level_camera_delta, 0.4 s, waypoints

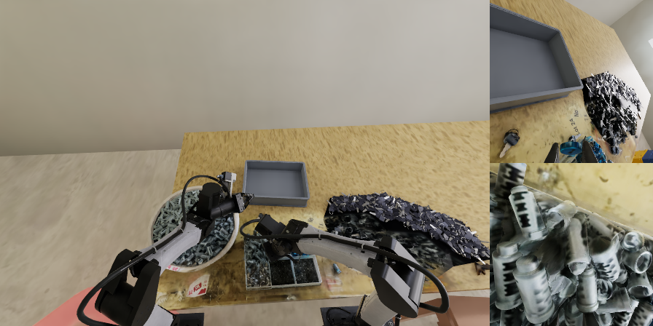R 92 828 292, -9 97 20, 91 0 42, 17. L 0 694 443, 77 33 55, 59 -71 -40, 16. Camera 896, -2 75 66, 100 2 0

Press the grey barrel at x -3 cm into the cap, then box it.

R501500501500500499489 L500500500500500500497
